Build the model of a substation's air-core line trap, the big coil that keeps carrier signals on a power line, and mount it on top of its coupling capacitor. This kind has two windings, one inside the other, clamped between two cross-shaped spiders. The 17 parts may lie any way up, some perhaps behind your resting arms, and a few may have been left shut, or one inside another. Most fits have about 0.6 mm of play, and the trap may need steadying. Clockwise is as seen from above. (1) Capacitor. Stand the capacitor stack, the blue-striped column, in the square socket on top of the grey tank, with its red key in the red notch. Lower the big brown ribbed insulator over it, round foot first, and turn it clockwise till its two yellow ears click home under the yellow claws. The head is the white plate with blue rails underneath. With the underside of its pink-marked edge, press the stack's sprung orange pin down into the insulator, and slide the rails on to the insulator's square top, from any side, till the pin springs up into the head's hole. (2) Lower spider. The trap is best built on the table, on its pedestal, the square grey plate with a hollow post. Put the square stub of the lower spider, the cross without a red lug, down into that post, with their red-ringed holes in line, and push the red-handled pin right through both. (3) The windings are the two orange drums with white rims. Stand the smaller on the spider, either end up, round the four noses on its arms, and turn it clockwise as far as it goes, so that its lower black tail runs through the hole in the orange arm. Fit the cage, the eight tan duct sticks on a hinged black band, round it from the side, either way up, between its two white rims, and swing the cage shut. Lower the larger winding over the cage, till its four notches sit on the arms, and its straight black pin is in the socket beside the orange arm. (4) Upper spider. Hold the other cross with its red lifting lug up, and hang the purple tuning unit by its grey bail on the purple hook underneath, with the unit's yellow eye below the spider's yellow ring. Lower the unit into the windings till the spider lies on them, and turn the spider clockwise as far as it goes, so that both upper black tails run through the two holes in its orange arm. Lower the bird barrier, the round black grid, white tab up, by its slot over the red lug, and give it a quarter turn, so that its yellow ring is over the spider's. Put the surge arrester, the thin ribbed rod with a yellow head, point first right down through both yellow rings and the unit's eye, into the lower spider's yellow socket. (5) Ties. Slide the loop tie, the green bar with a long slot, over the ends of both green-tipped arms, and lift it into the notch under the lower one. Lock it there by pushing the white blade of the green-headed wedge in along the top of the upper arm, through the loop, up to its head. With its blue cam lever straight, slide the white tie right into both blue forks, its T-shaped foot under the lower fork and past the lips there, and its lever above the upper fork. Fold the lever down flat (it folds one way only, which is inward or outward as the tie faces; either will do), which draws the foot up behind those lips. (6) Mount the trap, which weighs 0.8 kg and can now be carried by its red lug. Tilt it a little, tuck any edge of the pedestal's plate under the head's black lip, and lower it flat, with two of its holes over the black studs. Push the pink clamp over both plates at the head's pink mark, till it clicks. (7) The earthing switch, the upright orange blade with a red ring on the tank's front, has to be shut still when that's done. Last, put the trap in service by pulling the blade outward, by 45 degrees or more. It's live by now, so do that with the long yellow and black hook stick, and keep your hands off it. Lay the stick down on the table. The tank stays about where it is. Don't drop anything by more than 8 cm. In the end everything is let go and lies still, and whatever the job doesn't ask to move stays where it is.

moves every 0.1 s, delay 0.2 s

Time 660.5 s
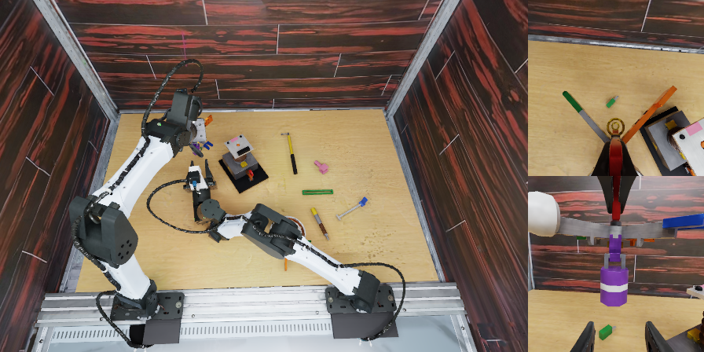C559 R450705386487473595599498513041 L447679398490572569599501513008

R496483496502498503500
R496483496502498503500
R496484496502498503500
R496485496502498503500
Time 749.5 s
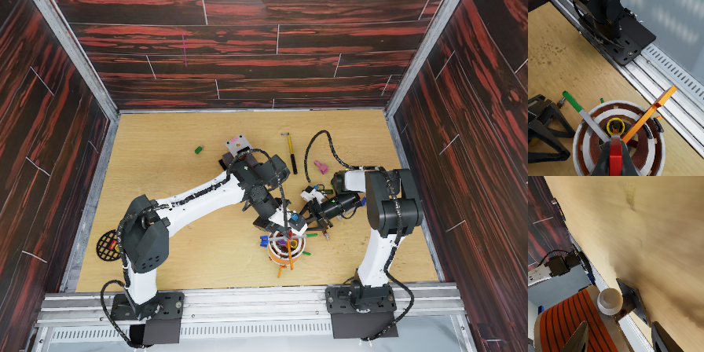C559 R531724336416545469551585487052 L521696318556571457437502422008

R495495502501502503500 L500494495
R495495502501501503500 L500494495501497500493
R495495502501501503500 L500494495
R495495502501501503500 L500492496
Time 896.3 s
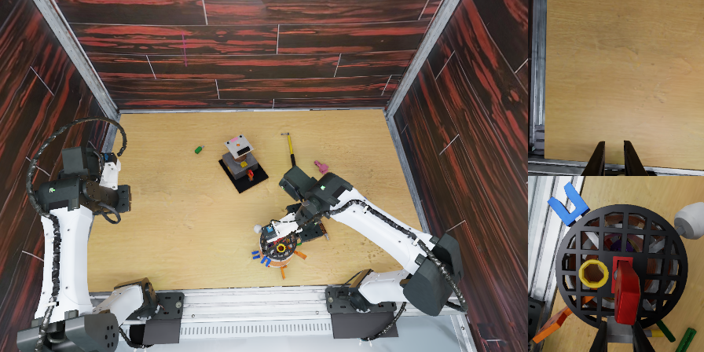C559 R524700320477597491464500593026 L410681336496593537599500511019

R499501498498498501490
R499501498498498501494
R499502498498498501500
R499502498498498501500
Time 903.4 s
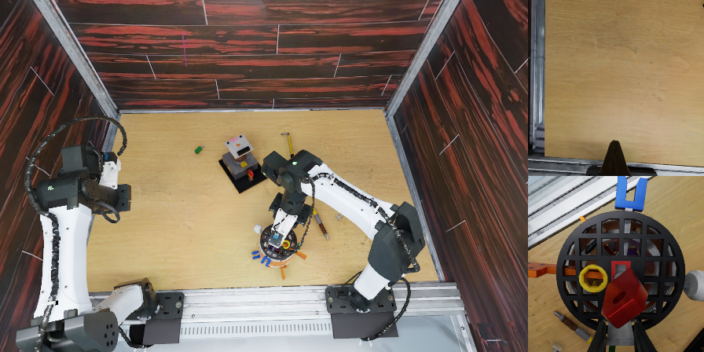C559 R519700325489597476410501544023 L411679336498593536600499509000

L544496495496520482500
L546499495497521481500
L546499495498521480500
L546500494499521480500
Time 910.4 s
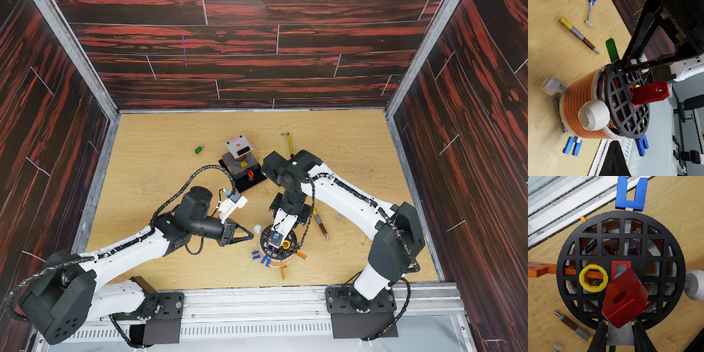C559 R519700325489597476410501544022 L497700319591541494531423445000

L502506511498498501500
L504503512
L504500513
L505498514
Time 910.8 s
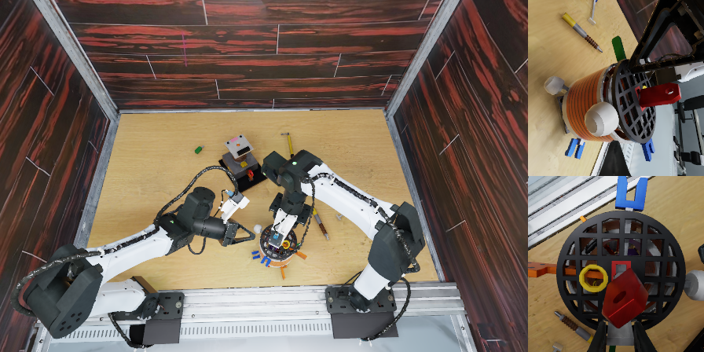C559 R519700325489597476410501544022 L497703320590543493533422447000

L505496514
L505497513
L505497513
L506497513
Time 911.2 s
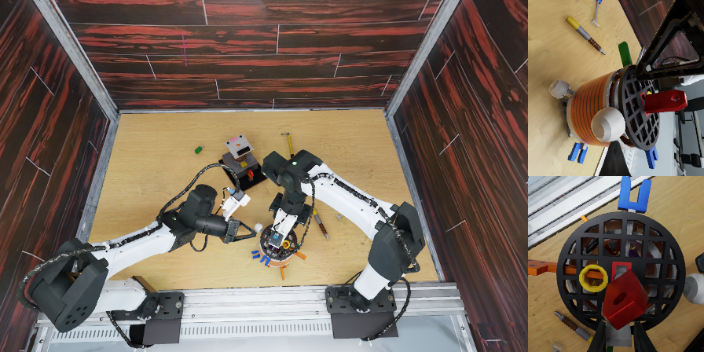C559 R519700325489597476410501544022 L498703322590543494534422447000

L506497512
L506497512
L507496513
L506497512
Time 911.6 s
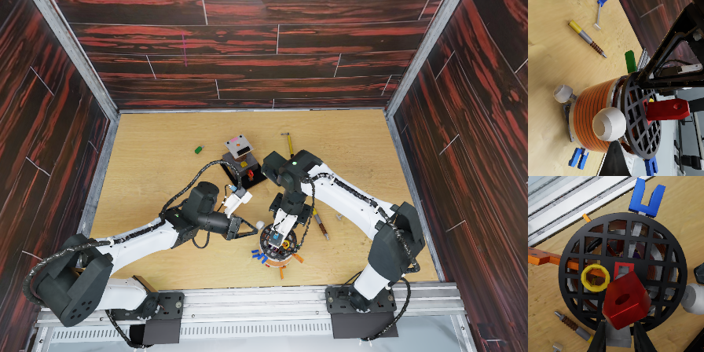C559 R519700325489597476410501544022 L499703324590543494534422448000

L507496512
L508497512
L508497511
L508497511
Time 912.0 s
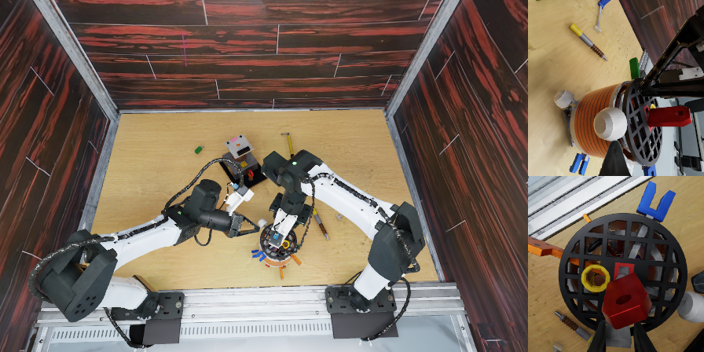C559 R519700325490597476410501544022 L500703326590543494534422448000

L508497510
L508497510
L509497510
L508497509
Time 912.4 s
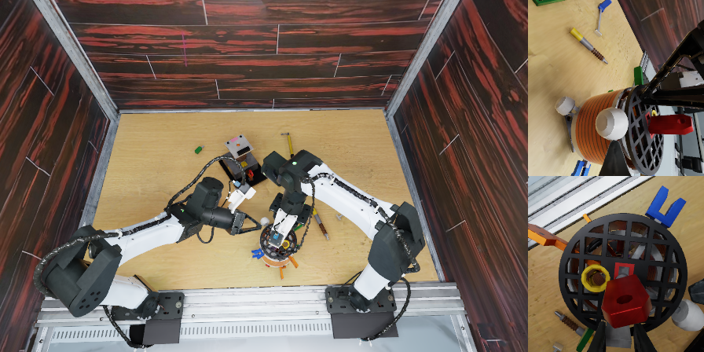C559 R519700325490597476410501544022 L502703328590543494534422448000

L508498510
L508498509
L508499509
L507499507
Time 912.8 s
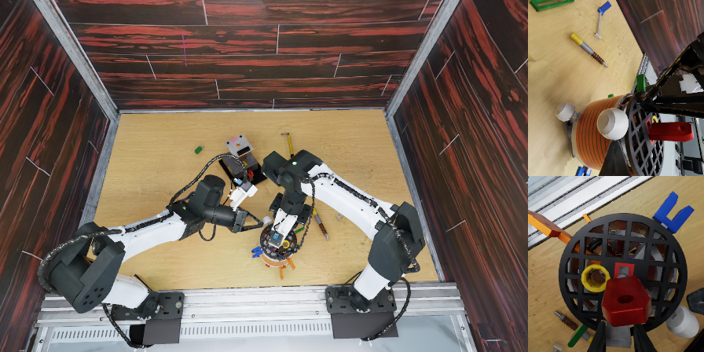C559 R519700325490597476410501544022 L503703329590543494534422447000

L506499506
L505499505
L505499505
L505500505
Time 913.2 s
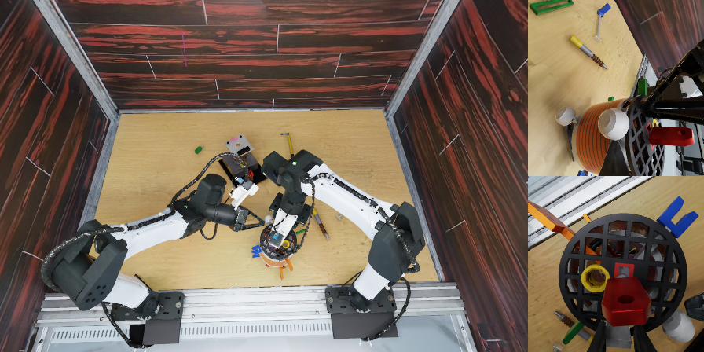C559 R519700325490597476410501544022 L504702330590542494533422447000

L504500505
L503500504
L502500504
L502500504
L502500503
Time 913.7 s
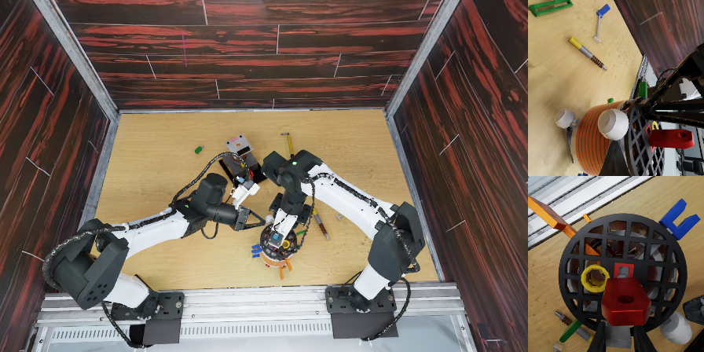C559 R519700325490597476410501544022 L504702330590542494533422447000

L502500503
L502500504
L502500504
L502500504
L502500504
L502500504
L502500503
L501500502
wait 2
L501500501
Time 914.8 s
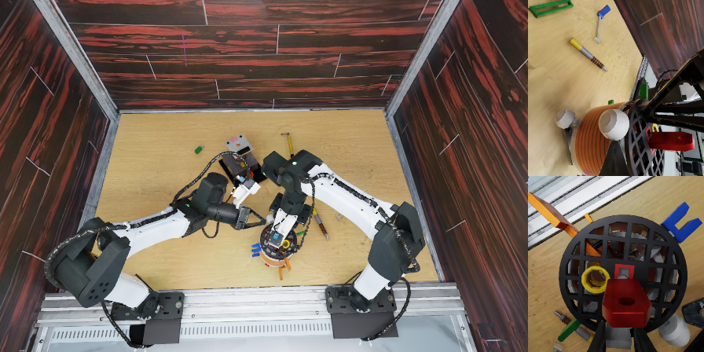C559 R519700325490597476410501544022 L505702331591542494533422447000

L501499500
L502499500
L503499500
L503499501
L503500501
L503500500
L502500500
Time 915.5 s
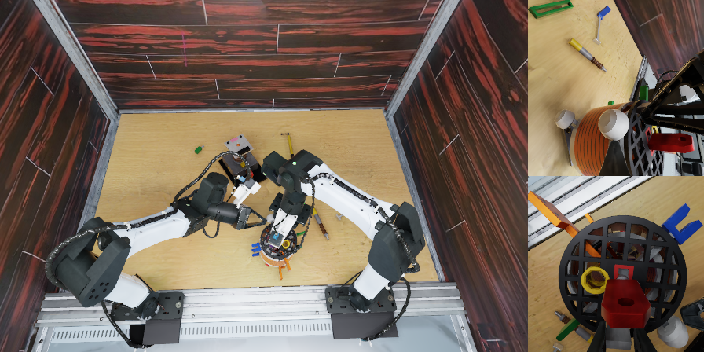C559 R519700325490597476410501544022 L505702331591542495533422448000

hold
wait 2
R499500501
R499500501500500500514
R499500501500500500514
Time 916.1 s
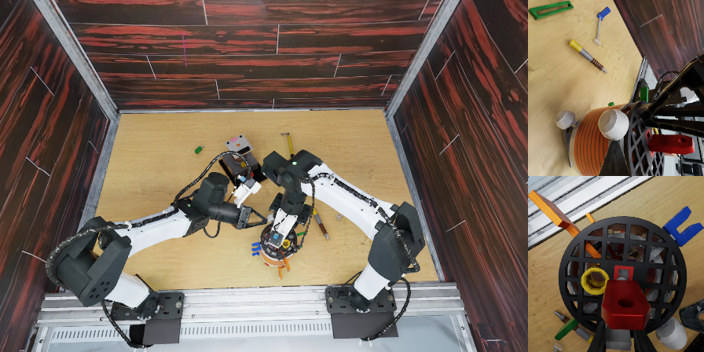C559 R519700325490597476410501544022 L506702331591542495533422447000

R499500501500500500508
hold
hold
hold
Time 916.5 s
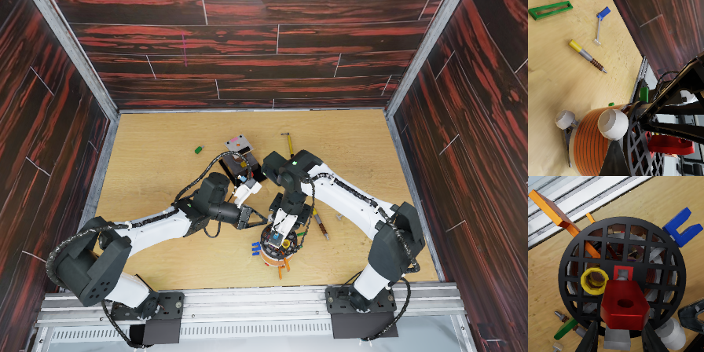C559 R519700325489597476410501544036 L506702331591542495533422447000

R501495502
R503490504
R504479505
R507472504
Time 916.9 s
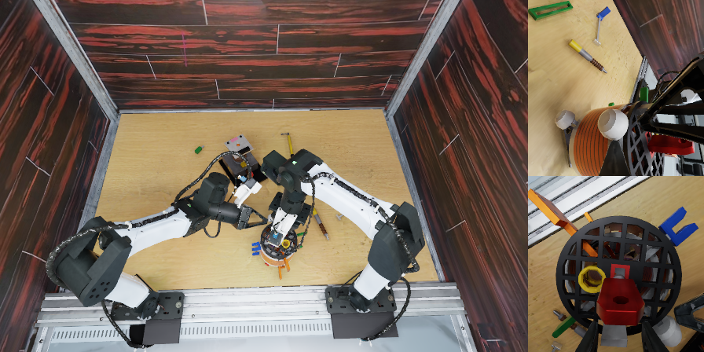C559 R518699326489597477410500544036 L506702331591542495533422447000

R509479502498500498500
R511491498497500497500
R511500494496499496500
R508502495497499497500
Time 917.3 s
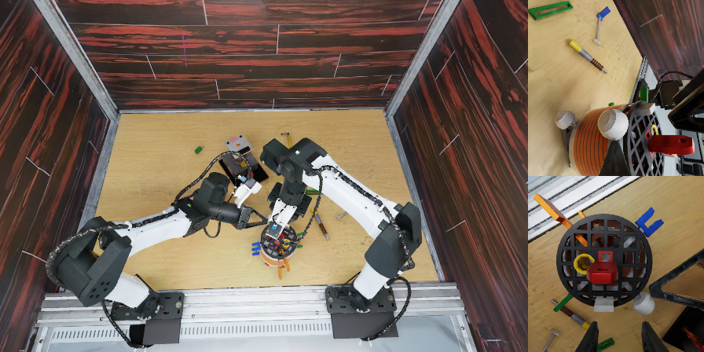C559 R517691329486597479411497545036 L506702331591542495533422447000

R507502497497499498500
R506502498
R506502498
R505502498
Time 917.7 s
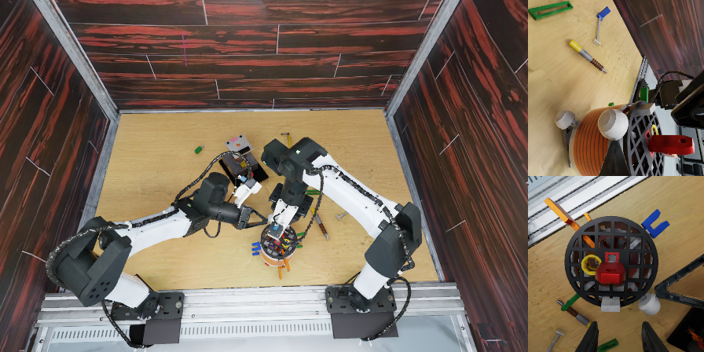C559 R518691328488597478411499545036 L506702331591542495533422447000

R505502498
R504502498
R504502498
R504502498
R504501498
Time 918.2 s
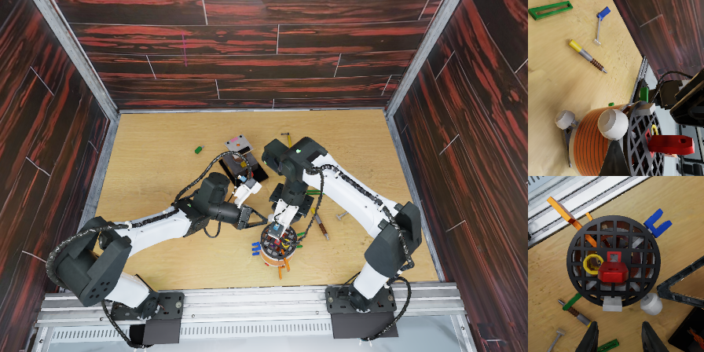C559 R518691328488597477411500545036 L506702331591542495533422447000

R504502498
R504502498
R503502498
R503502498
R503502498
R503502498
R503502498
R503502498
R503501498
R502501498
R501501498
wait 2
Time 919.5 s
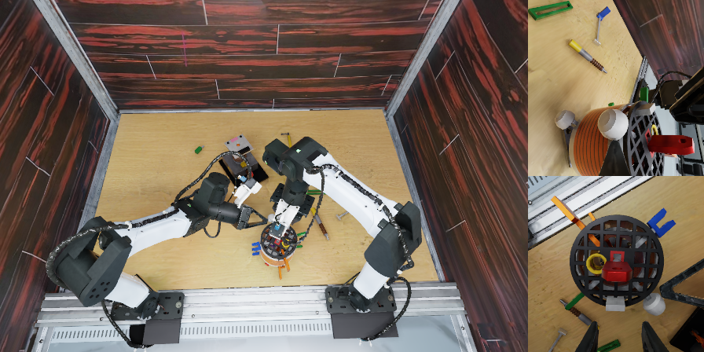C559 R519691328489597476410501544036 L506702331591542495533422447000

R501492501502501503516
R501483503505501507516
R503470506508504512509
R504458508511506518500
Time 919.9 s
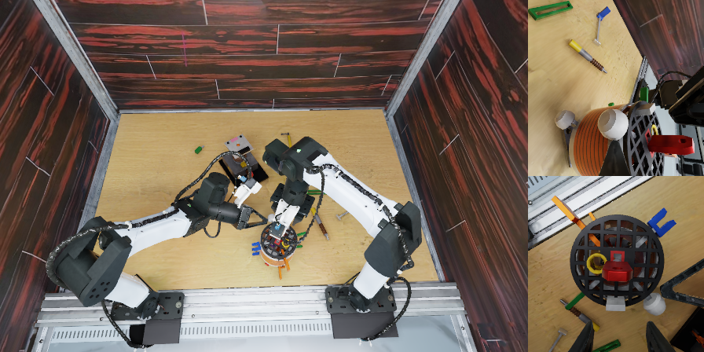C559 R519691328489597476411501545047 L506702331591542495533422447000

R507456510510512521500
R509462511507516521500
R508477511500518517500
R506490511495520514500
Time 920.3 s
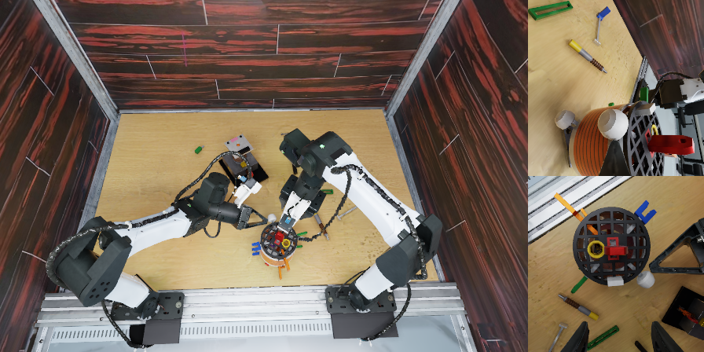C559 R523682331475596485416486553051 L506702331591542495533422447000

R503501511490521511500
R502504511488521510500
R500505511487521509500
R499508512486521508500
